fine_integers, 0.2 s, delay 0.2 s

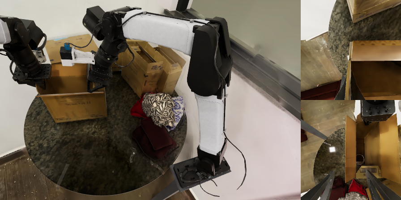R 351 9 273, 3 49 -87, 100 -8 -1, 74. L 436 181 192, 12 -2 -99, -10 -100 1, 3. Camera -65 -1 673, 56 -33 -76, -32 -93 16
35110,873,27335,-20191,-18545,-5094,7395,43622,18060,19167,31214,-1507,1870,297

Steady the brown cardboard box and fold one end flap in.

35896,2061,22766,-20996,-19316,-3884,6898,43626,18055,19174,31213,-1507,1863,0
